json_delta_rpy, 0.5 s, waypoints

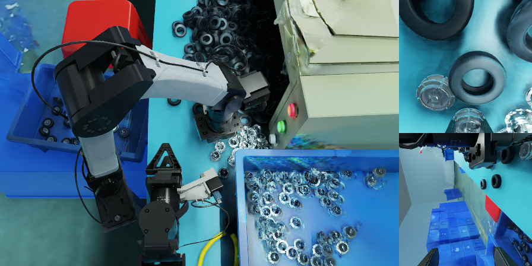R 154 208 132, 34 92 -20, -7 -18 -98, 53. L 290 249 18, -1 -1 -100, 100 -9 -1, 22. Camera 142 -8 744, 14 36 -92, 93 -37 0

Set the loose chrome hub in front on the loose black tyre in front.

{"right": {"position": {"x": 0.2, "y": -0.2, "z": 0.1}, "grip": 0.56}, "left": {"position": {"x": -3.9, "y": 15.1, "z": 37.0}, "rotation": {"roll": -0.1, "pitch": 0.1, "yaw": -0.7}, "grip": 0.12}}
